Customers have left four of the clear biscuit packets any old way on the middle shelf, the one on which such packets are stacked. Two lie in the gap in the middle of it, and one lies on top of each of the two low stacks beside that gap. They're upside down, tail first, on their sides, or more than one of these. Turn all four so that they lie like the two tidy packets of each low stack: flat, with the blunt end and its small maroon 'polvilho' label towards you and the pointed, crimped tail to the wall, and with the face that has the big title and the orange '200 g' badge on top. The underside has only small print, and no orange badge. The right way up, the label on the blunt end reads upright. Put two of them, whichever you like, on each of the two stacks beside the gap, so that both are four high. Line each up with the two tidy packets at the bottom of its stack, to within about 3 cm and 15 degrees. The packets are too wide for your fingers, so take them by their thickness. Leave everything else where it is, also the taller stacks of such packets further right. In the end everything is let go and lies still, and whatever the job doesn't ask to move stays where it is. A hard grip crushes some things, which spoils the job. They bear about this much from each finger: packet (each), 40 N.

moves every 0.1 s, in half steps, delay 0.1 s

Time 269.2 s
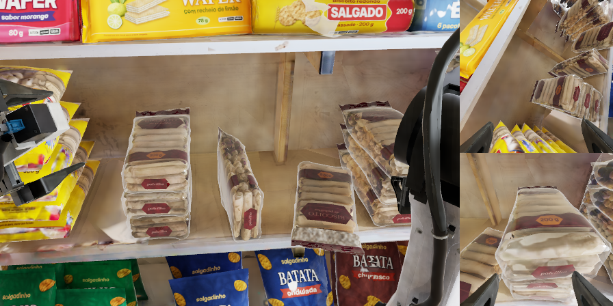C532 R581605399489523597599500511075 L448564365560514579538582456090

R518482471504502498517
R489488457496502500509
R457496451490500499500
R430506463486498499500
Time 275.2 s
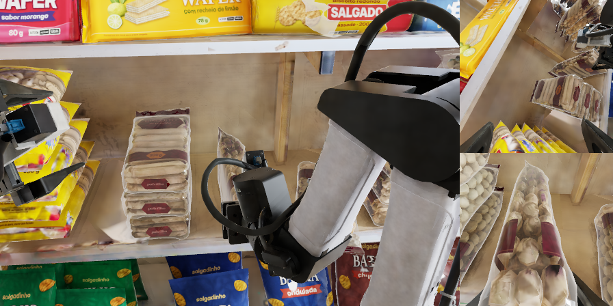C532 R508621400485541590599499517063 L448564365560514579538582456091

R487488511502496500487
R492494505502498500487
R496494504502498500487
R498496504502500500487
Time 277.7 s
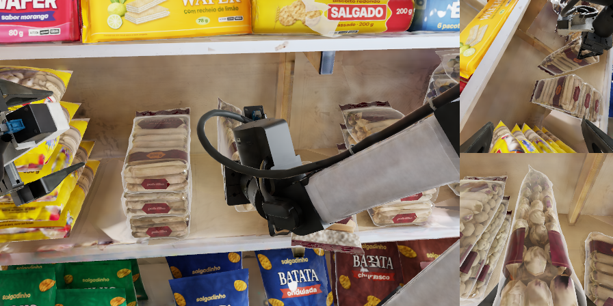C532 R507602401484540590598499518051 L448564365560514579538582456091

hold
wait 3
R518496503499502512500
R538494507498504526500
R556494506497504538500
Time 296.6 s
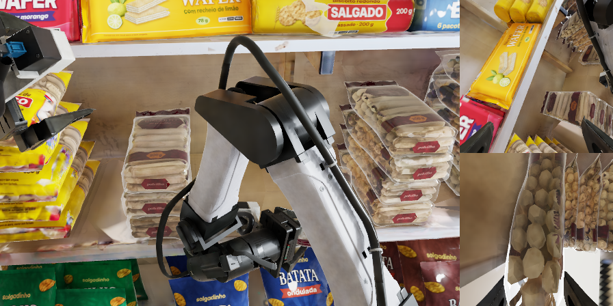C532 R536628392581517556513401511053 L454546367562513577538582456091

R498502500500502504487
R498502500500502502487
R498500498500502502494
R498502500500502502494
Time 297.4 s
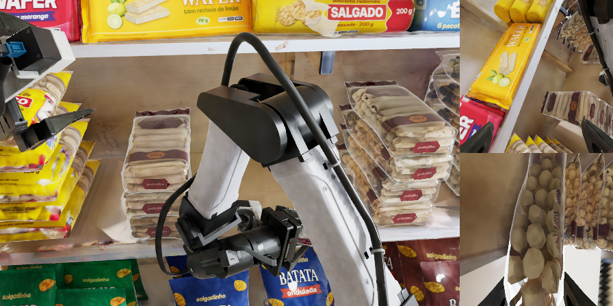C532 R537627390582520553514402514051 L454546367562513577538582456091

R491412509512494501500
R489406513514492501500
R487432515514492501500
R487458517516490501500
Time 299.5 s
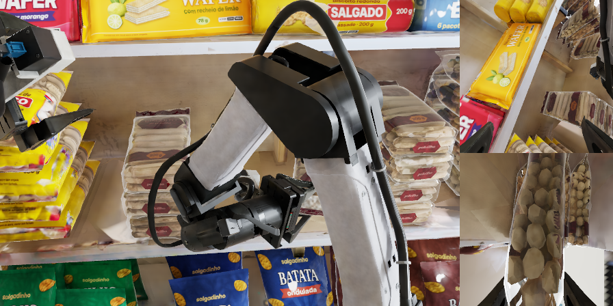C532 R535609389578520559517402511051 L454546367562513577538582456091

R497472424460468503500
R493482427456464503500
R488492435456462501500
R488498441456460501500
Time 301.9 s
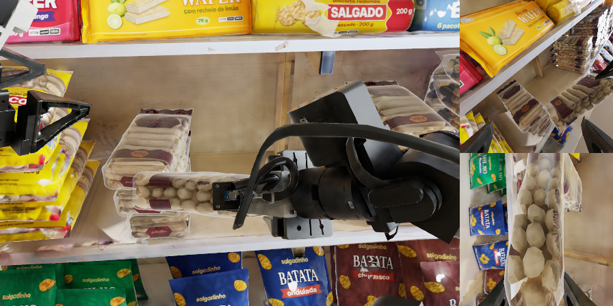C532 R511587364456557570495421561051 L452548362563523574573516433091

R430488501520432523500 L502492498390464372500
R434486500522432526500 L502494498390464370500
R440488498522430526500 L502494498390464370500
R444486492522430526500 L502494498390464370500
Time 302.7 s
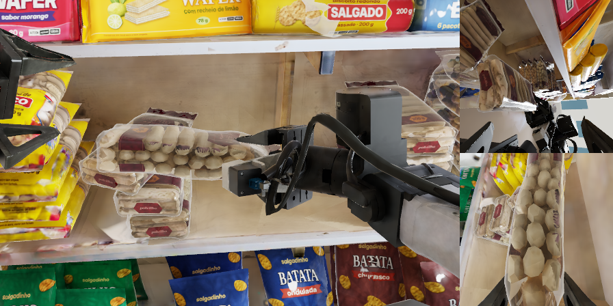C532 R503580376423524559497406534051 L451552361563525574536407502091

R475504460503460508500 L499578478476500468500
R480506463500470506500 L499572480482502473500
R484502469502476504500 L503548484491504481500
R488504473502480504500 L509536485495506484500
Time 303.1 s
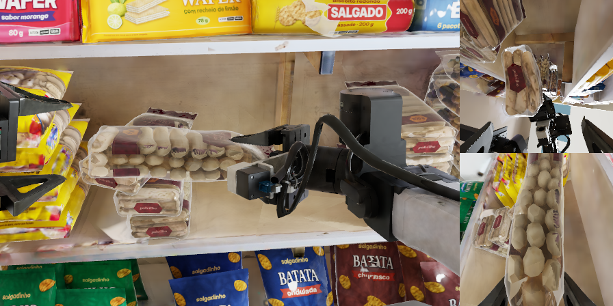C532 R501579375416520551497405532051 L450565359564528572521404519091

R490504475502480504500 L513532483495506484500
R489502479502482504500 L513536483493506482500
R489500481502484504500 L511530485493506482500
R491500485500488502500 L509526487495504484500
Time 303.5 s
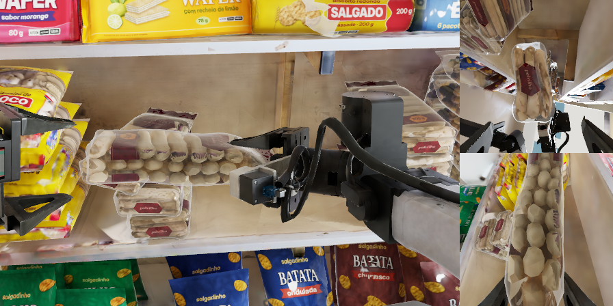C532 R500580373414519547496405531051 L451570357567527569515404523091

R495502490498492502500 L507520490499504486500
R498502496 L513516491495508484500
R500502498 L516514493493512480500
L520514493490516475500
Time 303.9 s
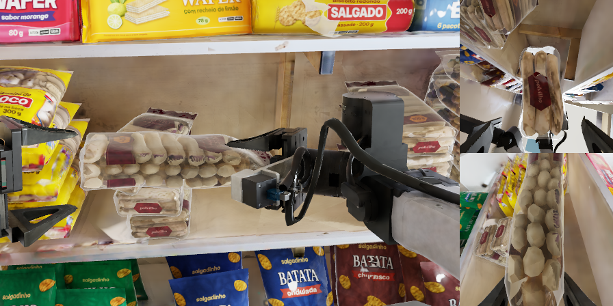C532 R499579371412517543496405530051 L452573356569526568510404526091

L518514495489514477500
L514508495493510482500
L511504493497508488500
L508504495499506490500
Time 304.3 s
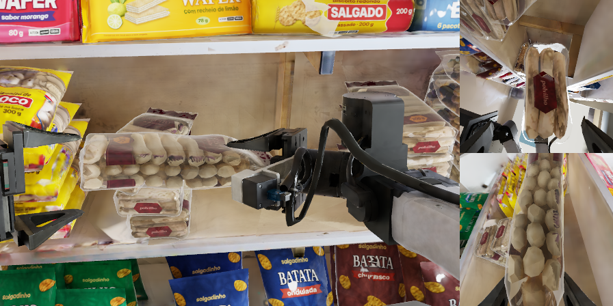C532 R499579371411517543496405530051 L453574356573524564505405530091

L506504496501506492500
L506502496503504492500
L506502496500504494500
L504502496
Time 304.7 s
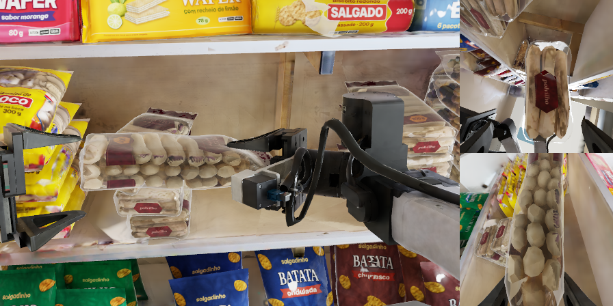C532 R499579371411517543496405530051 L453574356575522563503405530091

L502500496
hold
hold
hold
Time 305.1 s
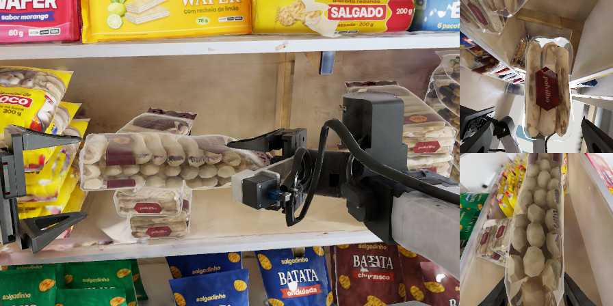C532 R499579371411517543496405530051 L454574355576521562502405530091

hold
R521502515500508502500
R542506529500516502500
R560502536500520506500
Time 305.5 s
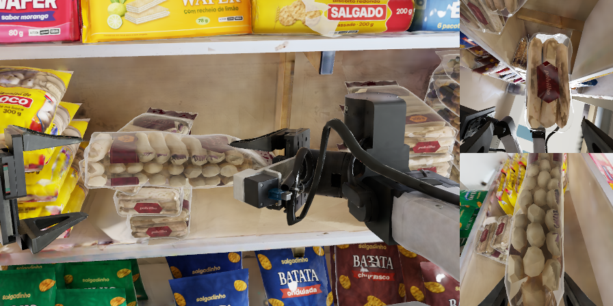C532 R502580373413518547497405531051 L454574355576521562502405530091

R564496534501518508500
R562492532501516510500
R560490526499514510500 L495504508496494506500
R563492524497512510500 L493508514491490513500
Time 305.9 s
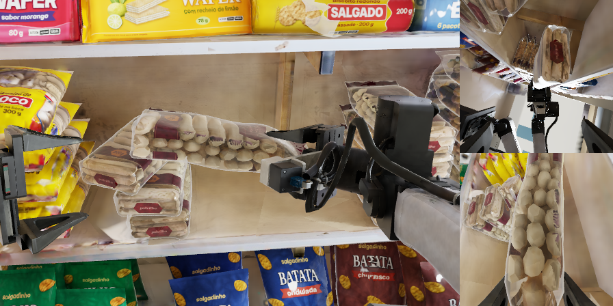C532 R515580381423515562506405530051 L454575355576521562502405530091

R564490526497512510500 L489514517487484519500
R539486515501504508500 L491514511487484515500
R539480513503504508500 L485516519485478521500
R547474515504506506500 L480518525482472527500
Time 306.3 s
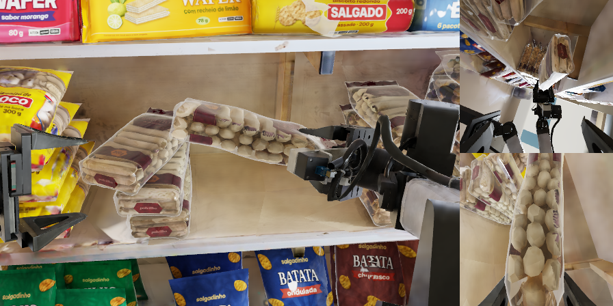C532 R526582387430514570514406533051 L454576357572529563508406533091

R535480510502504506500 L476522532480466531500
R512476505 L468520536480458533500
R494468500508492501500 L468508530516484557500
R492470497508492501500 L468496524551512580500
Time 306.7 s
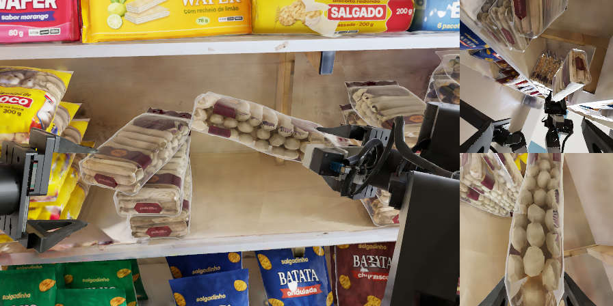C532 R532583389434514574518408534051 L454582359562545564519412543091

R494472500508492499500 L473484518579540601500
R494472500508492499500 L481478513593558612500
R496476500508494499500 L487474509598568619500
R498484500506496498500 L489474509600574621500
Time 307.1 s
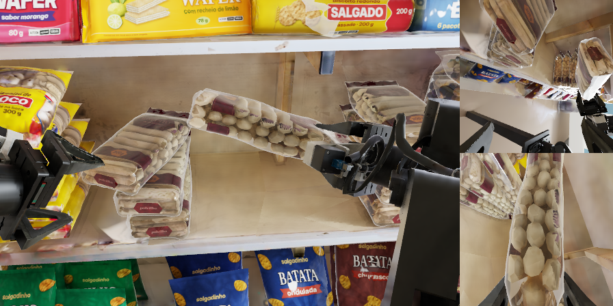C532 R532581389432512572518407532051 L452584361555549568560421509091

R498492500 L491474509602576623500
R500496500 L491472509602576625500
L491472507602578625500
L491472507604578625500
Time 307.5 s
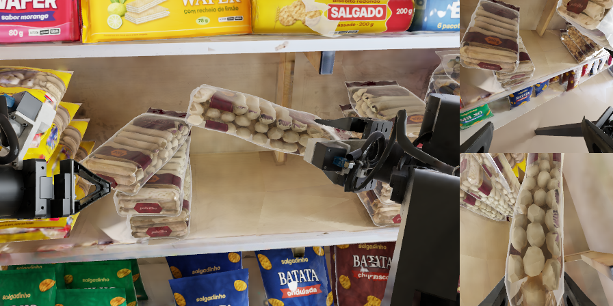C532 R531579388431511571517406531051 L452584361554549568584471454091

L491472507604578623500
L493472508602578623500
L488488531585554604500
L482504555569530585500
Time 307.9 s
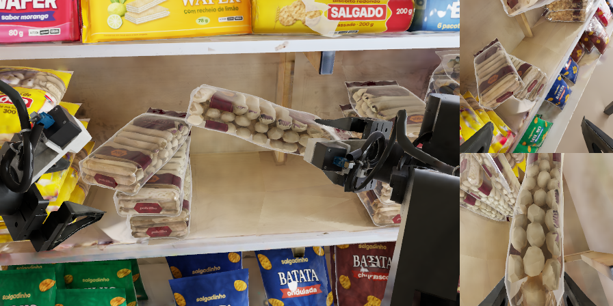C532 R531579388431511571517406531051 L452583361554548569555543428091

L482532563548508567500
L478554565532494556500
L474558564529486550500
L472556564527482548500
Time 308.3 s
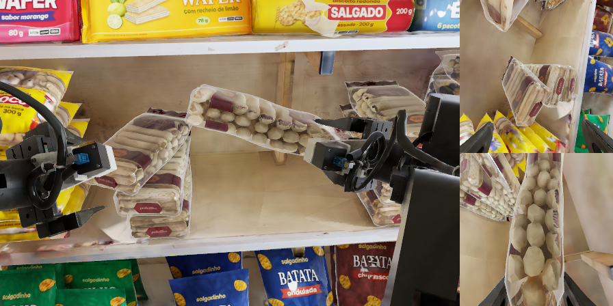C532 R531579388431511571517406531051 L452586371548541578526578443091

L472554558527478546500
L470550556527476546500
L462548552527474542500
L459542545526474538500
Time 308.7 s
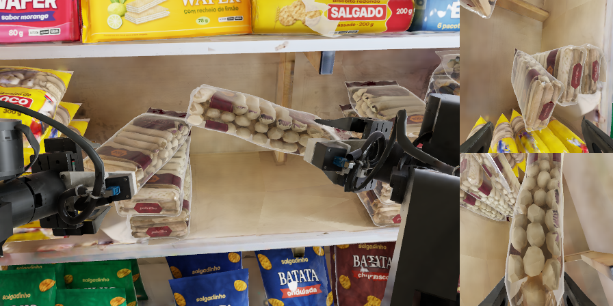C532 R531579388431511571517406531051 L451593381536535587510591460091

L462536534518476531500
L466524526513478521500
L468514522511482515500
L473504520511484509500
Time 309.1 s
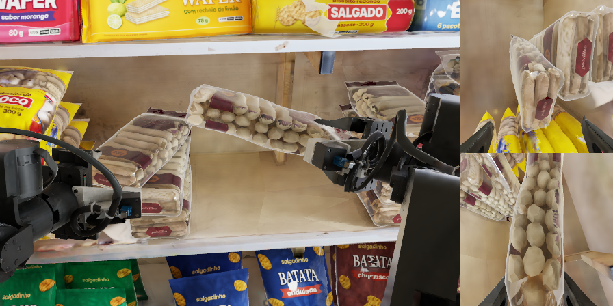C532 R531579388431511571517406531051 L447599387524530592499595469091

L475506518508486507500
L477506517508486505500
L479504517508488503500
L477504515508488503500
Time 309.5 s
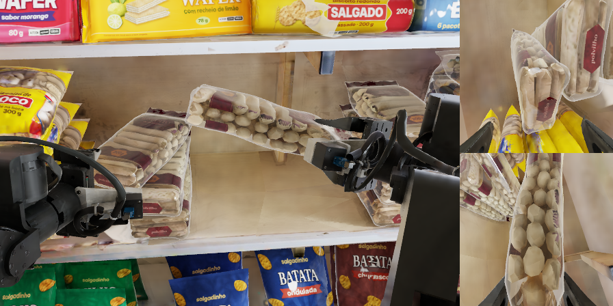C532 R531579388431511571517406531051 L446600390521526594496597474091

L477504513506488502500
L478502507504488500500
L478498505502488500500
L478494503502488500500
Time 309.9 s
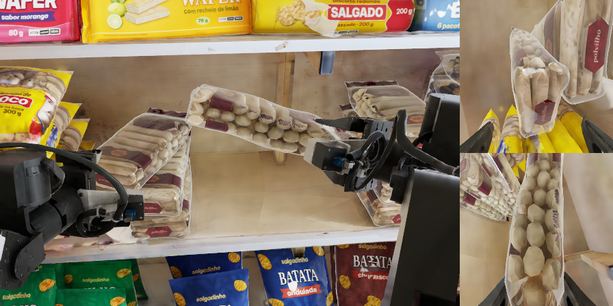C532 R531579388431511571517406531051 L446602391520524595495597476091

L480492505502488500500
L480492505502488498500
L480490505504490498500
L484490503504492498500
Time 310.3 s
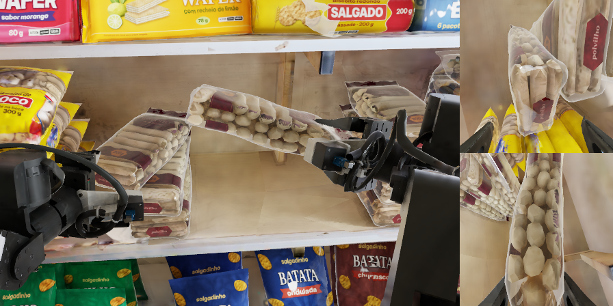C532 R531579388431511572517406531051 L445602392518525595495597476091

L490492501504494498500
L496492502
L498496500
hold
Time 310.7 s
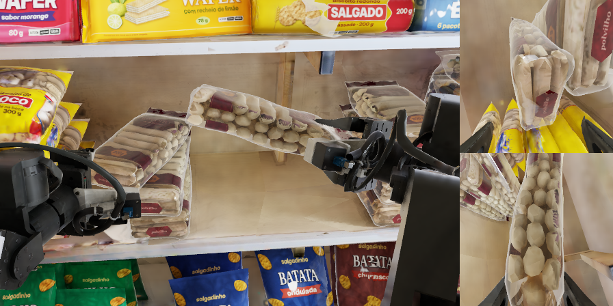C532 R531579388431511572517406531051 L443601392515524596495597477091

hold
hold
hold
hold
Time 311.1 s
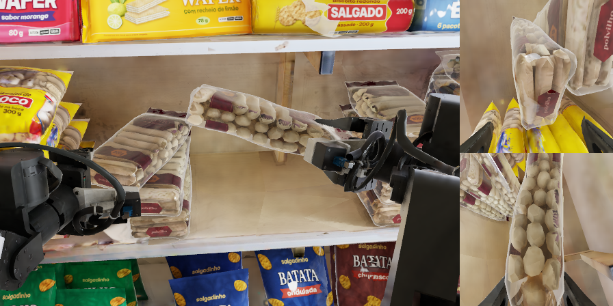C532 R531579388431511572517406531051 L443601392515523596496597477091

hold
L503504512
L506508526
L507518539
L509514545
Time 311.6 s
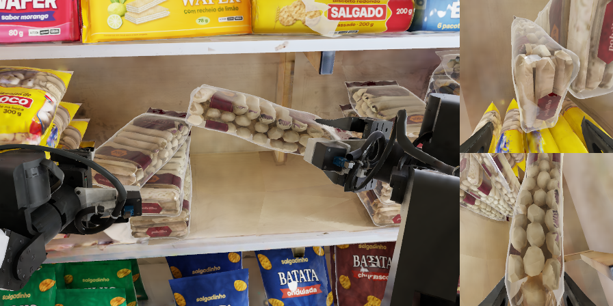C532 R531579388431511572517406531051 L443602394515523596497597478091

L511498553
L510492555
L509492545502502500494
L508492535502502500494
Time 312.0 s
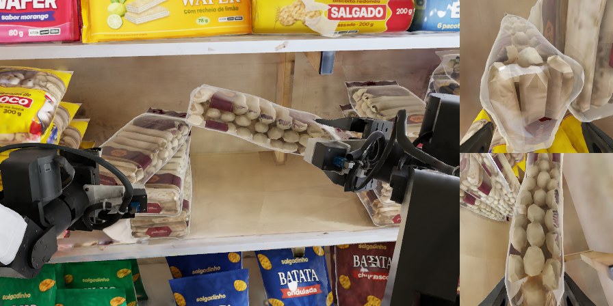C532 R531579388431511572517406531051 L444605400515524596496597476090

L508488525504502500487
L509486519504502500487
L507486516502502500487
L507486516502502500487
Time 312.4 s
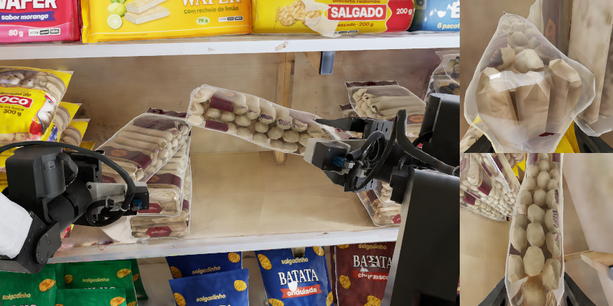C532 R531579388431511572517406531051 L444605401515524596496597476073

L507490515502502500487
L507494511500502500487
L505500508500502500487
L504502506498500500487
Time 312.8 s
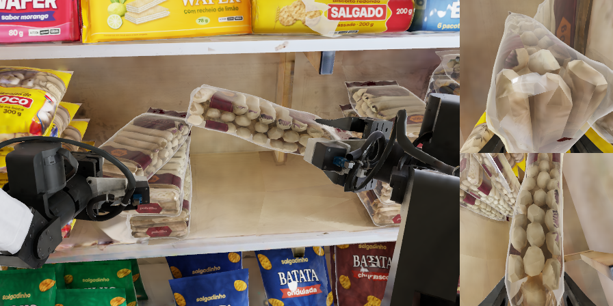C532 R531579388431511572517406531051 L444604403515522596497597478057

L502504504498500500487
L502502500498500500487
L502502500500500500494
L502502500500500500494
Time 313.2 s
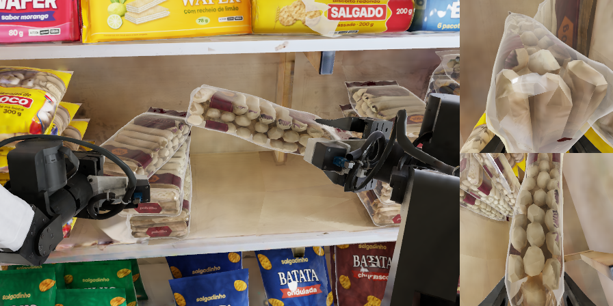C532 R531579388431511572517406531051 L444604404515523596497597478055

L503490490506500498494
L505476482514500499504
L506466476518500497500
L504458470522500495500
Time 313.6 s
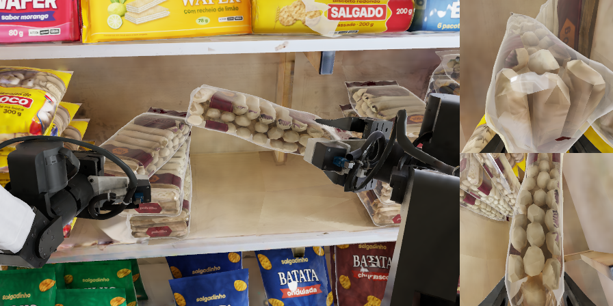C532 R531579388431511572517406531051 L444603403515521597497598480055

L512456465522492495500
L523460459522484495500
L531468454518470497504
L527478452514458497500
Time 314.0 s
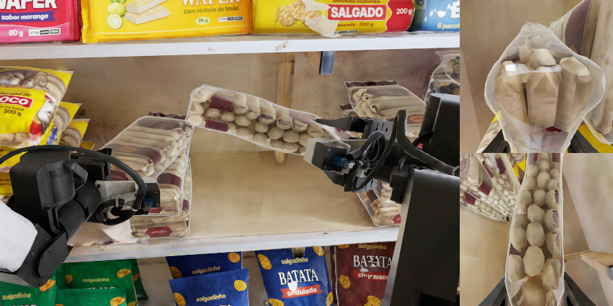C532 R531579388431511572517406531051 L450599398514513598497599487052

L502480464510460497504
L486480467510456495500
L482482469510456495500
L494482470510460495500
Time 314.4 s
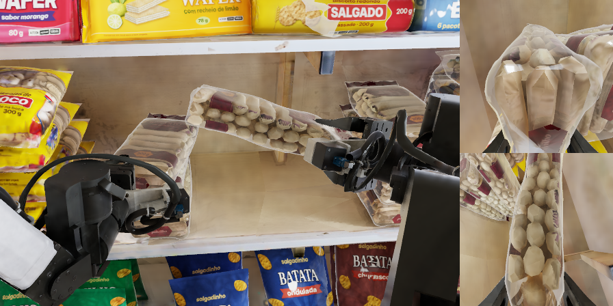C532 R531579388431511572517406531051 L458599392502510599497599490051

L487480477511466493500
L485476483511468493500
L489474487511472493500
L495474490511474493500
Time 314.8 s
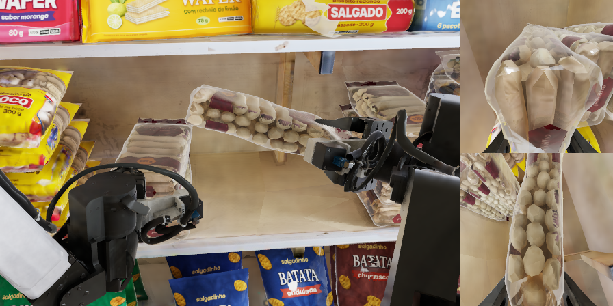C532 R531579388431511572517406531051 L459600388490509599497599490051

L497474492511478491500
L499474492511478491500
L499474490511480491500
L499472492511482491500
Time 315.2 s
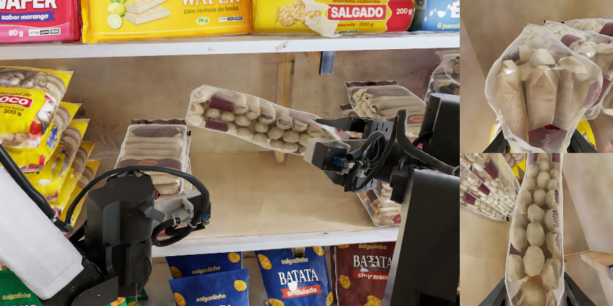C532 R531579388431511572517406531051 L461600386482508598496600491051

L494472496511486489500
L494474500511490489500
L496476502509492491500
L498478502509496491500
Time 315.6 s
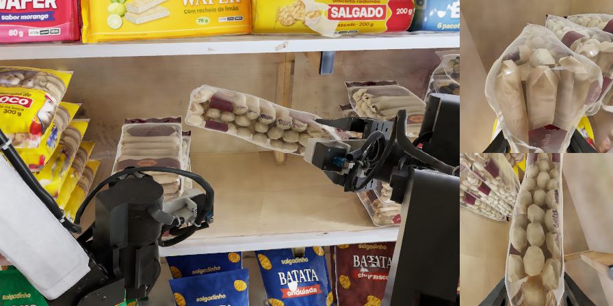C532 R531579388431511572517406531051 L461599385478507597497600492051

L500476502509496491500
L500478502509496491500
L500482502507498492500
L500486502504498494500
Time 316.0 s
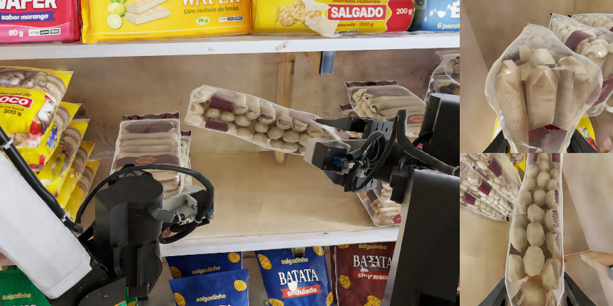C532 R531579388431511572517406531051 L461598385476505597499600494051

L500492500
L500492500
L500494500
L500494500
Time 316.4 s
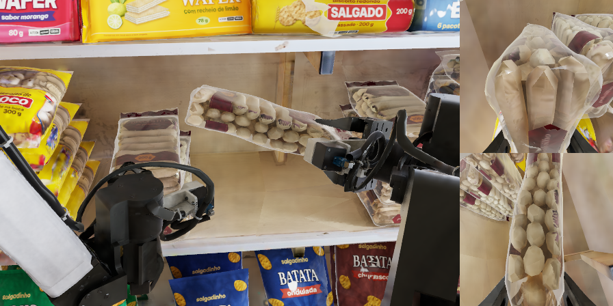C532 R531579388431511572517406531051 L461597385476505597500600495051

L500496500
L500496500
hold
hold
hold
